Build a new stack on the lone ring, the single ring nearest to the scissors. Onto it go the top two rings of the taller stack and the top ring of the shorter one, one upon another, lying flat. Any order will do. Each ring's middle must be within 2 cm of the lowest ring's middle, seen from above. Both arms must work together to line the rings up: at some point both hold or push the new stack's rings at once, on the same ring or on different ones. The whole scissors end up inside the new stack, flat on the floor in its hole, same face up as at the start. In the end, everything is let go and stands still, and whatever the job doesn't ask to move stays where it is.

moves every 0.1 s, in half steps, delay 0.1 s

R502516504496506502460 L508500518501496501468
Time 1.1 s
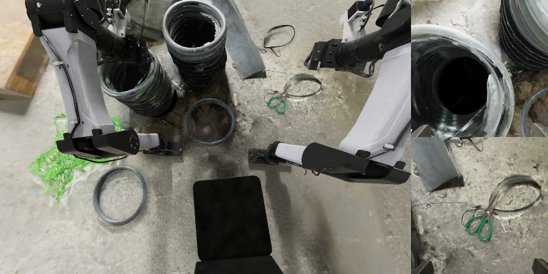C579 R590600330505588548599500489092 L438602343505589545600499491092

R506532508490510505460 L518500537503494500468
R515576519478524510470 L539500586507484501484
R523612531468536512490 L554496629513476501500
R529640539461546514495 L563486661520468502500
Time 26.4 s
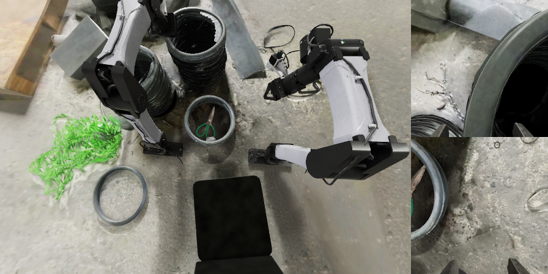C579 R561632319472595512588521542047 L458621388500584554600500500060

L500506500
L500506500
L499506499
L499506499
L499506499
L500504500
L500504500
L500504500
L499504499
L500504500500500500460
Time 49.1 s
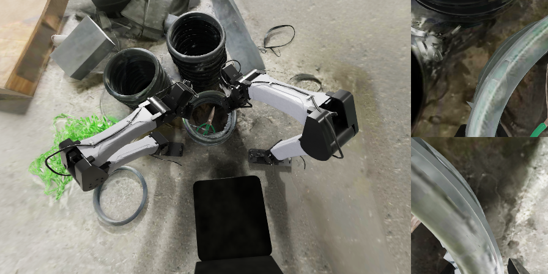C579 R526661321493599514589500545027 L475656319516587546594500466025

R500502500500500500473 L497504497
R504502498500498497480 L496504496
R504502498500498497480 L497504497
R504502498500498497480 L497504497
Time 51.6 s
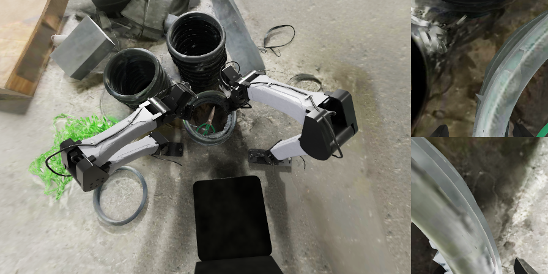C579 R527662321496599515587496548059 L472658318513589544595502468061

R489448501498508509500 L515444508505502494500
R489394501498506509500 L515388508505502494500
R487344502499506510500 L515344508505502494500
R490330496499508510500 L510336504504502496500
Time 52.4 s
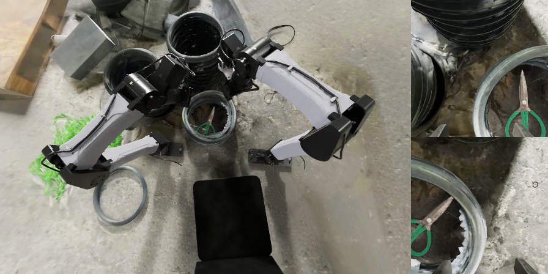C579 R524633324494598518587497548059 L475626320516586548595500468061

R507468474492506503500 L498484490
R502474480495506506500 L502488494
R496474486498506509500 L506486500
R492474491499506510500 L509484502
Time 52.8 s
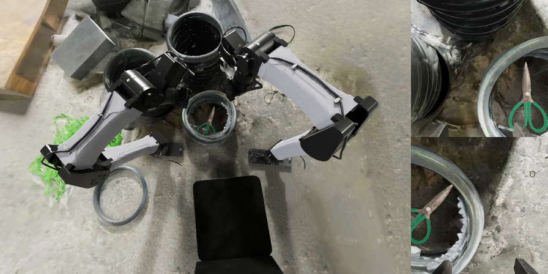C579 R526632322496599515587496549059 L473626318513588545595502468061

R491474492499506510500 L510482504
R491476492500506508500 L510484504
R494484492500504508500 L509492502
R497490492500502506500 L506498500
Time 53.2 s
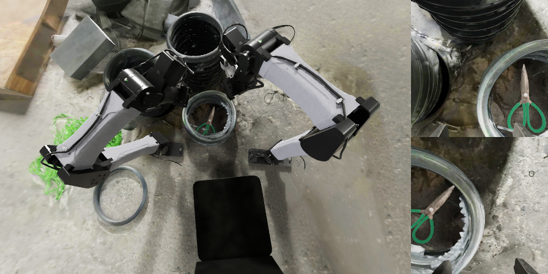C579 R526630322495599515589498546059 L474624319515587547595501468061

R497492495 L506500500
L506500500
L506500500
hold
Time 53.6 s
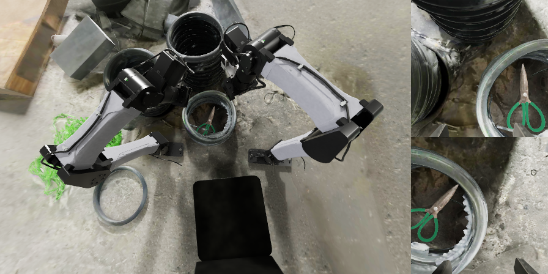C579 R525629321493599515589499546059 L474624319515588546594501467061

hold
hold
hold
hold
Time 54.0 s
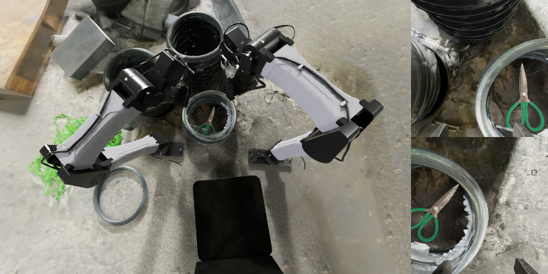C579 R525629321493599515589499546059 L474624319515588546594501467061

hold
hold
hold
hold
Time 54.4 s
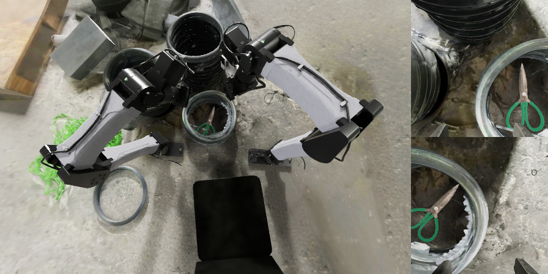C579 R525629321493599515589499546059 L474624319515588546594501467061

hold
hold
hold
hold
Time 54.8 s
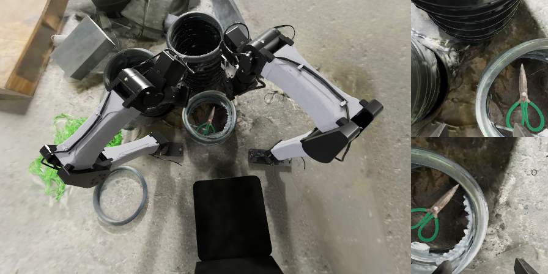C579 R525629321493599515589499546059 L474624319515588546594501467061

hold
hold
hold
hold
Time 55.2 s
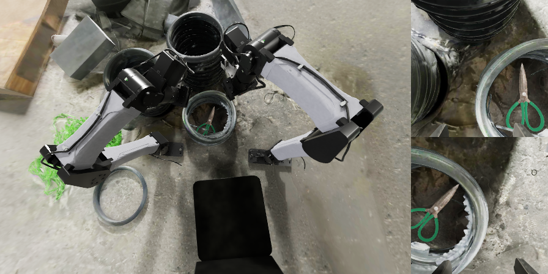C579 R525629321493599515589499546059 L474624319515588546594501467061

done
